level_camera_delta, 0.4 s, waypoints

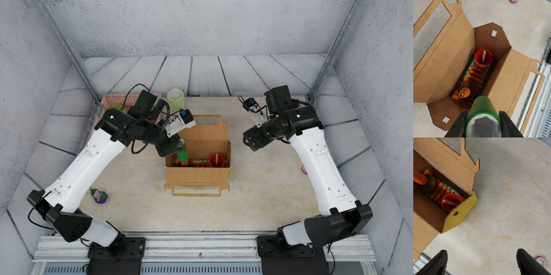R 148 657 441, -31 87 39, 80 2 60, 74. L -95 641 401, 54 81 22, 45 -6 -89, 35. Camera 950, -1 83 55, 100 2 0

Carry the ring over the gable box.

R594567497491532494501 L580528527502506505465
